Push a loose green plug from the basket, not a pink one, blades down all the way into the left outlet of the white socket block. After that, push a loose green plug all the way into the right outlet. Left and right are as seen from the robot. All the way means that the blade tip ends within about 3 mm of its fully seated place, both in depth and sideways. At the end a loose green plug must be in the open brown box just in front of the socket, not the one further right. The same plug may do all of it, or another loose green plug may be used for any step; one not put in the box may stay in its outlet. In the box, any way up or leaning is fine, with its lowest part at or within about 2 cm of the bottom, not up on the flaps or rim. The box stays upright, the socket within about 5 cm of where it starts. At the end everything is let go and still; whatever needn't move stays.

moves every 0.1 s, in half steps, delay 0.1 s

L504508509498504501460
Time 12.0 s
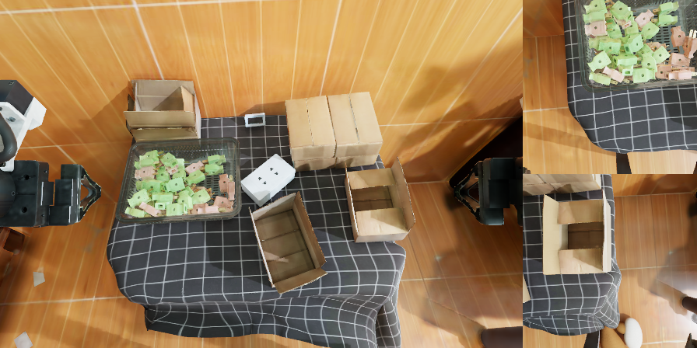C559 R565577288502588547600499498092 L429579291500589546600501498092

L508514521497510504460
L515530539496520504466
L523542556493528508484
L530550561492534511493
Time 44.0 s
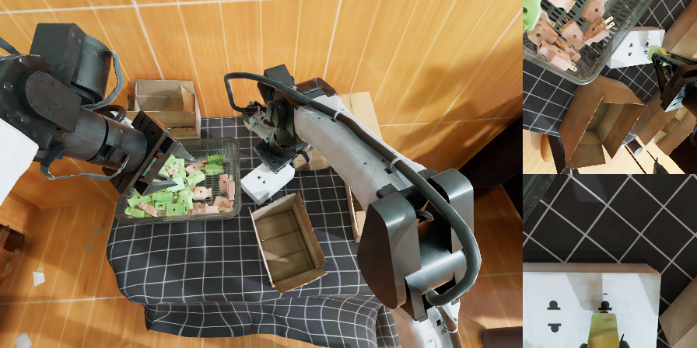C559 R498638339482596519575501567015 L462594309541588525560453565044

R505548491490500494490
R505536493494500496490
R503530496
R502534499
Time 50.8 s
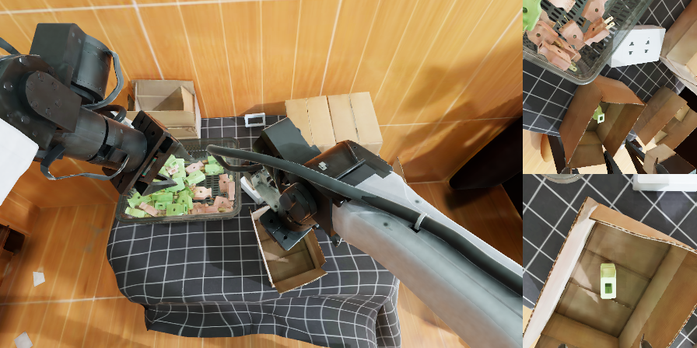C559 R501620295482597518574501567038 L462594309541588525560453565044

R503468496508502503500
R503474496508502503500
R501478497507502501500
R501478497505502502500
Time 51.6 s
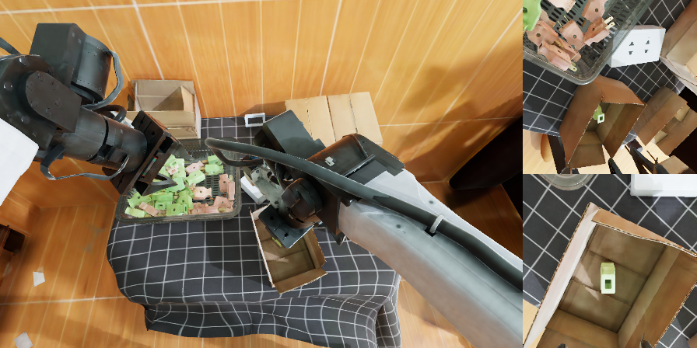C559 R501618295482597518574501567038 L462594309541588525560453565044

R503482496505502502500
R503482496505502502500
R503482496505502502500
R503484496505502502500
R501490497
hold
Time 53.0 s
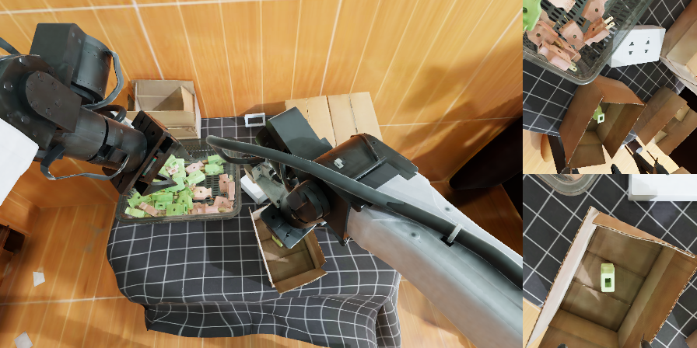C559 R502616295480596521574501567038 L462594309541588525560453565044

R503504501
R503504501
R502504499
R502504499
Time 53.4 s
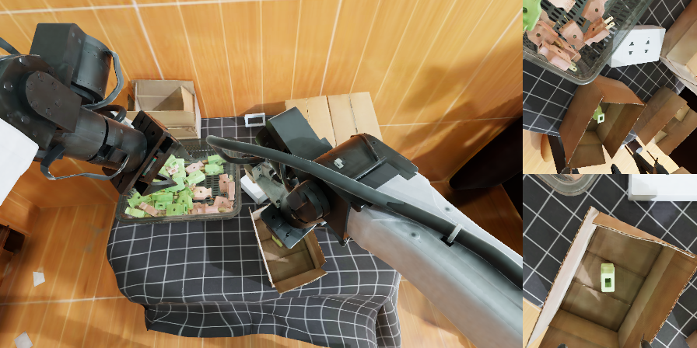C559 R502616295480596521575501567038 L462594309541588525560453565044

R502504499
hold
R502504499
R502504499
R502504499
hold
R502504499
hold
R502504499
done
